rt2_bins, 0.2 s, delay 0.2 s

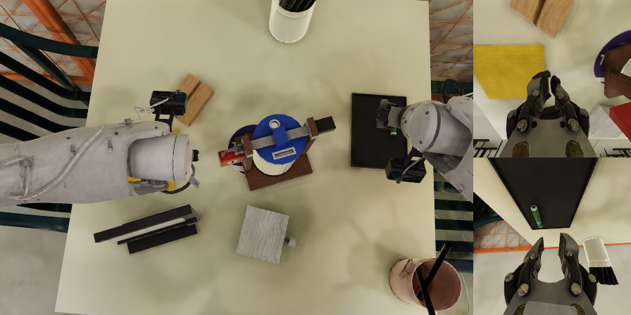R 526 -325 79, 40 3 -92, 3 100 5, 29. L 421 114 42, 26 0 -96, 2 -100 0, 0. Camera 215 -20 915, 23 2 -97, 7 -100 0

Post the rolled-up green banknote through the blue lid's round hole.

0 126 123 123 126 127 128 194 128 128 128 128 128 128 255
